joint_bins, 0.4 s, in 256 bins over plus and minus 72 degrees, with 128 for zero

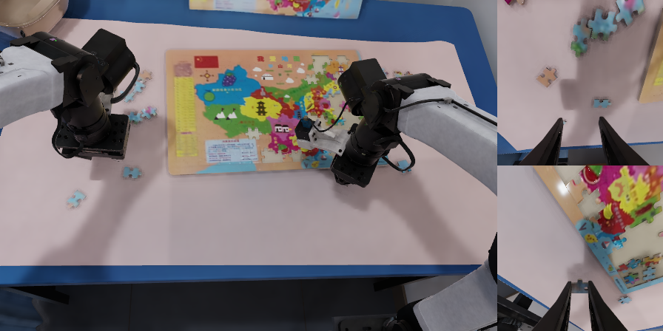R joints 13 100 66 -58 1 -46, 288 -275 49, -3 -2 -100, 85 -53 -1, 25. L joints -29 114 86 -62 1 -24, 325 159 53, -1 -1 -100, -8 -100 1, 51. Camera 15 0 700, 41 -13 -90, -5 -99 12

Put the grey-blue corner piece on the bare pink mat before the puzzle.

147 128 127 130 127 128 51 128 128 128 128 128 128 135
